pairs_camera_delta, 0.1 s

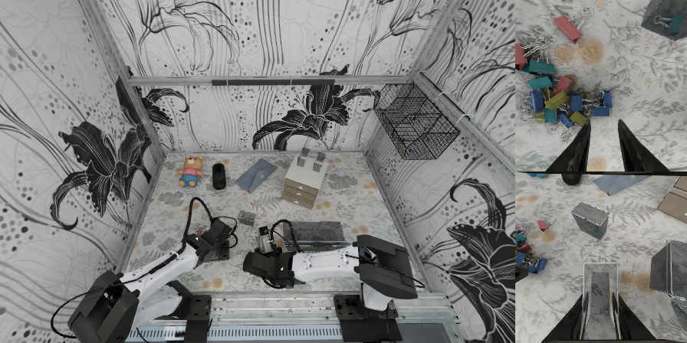R 19 291 821, -22 -8 97, 96 -18 20, 33. L -141 307 839, 10 36 93, 99 -9 -8, 36. Camera 882, 0 -64 -76

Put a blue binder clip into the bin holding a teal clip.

R: position x=-3 y=+9 z=+12 rotation rx=-0.4 ry=+0.9 rz=-0.8 grip=-4 | L: position x=+0 y=+8 z=+16 rotation rx=-1.2 ry=-2.8 rz=+0.8 grip=-5
